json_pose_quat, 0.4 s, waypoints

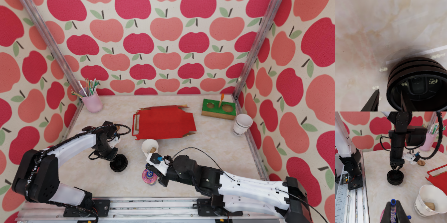R 111 4 221, 33 89 -31, 94 -34 2, 6. L 222 232 51, 0 -1 -100, -31 -95 1, 29. Camera -139 -82 861, 65 1 -76, -1 -100 -2
{"right": {"position": [0.111, 0.004, 0.221], "rotation": [0.330, -0.659, -0.471, -0.484], "gripper": 0.006}, "left": {"position": [0.222, 0.232, 0.051], "rotation": [0.003, 0.987, -0.159, 0.001], "gripper": 0.029}}

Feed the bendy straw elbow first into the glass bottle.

{"right": {"position": [0.113, 0.003, 0.210], "rotation": [0.316, -0.675, -0.472, -0.471], "gripper": 0.000}, "left": {"rotation": [0.003, 0.987, -0.159, 0.002]}}
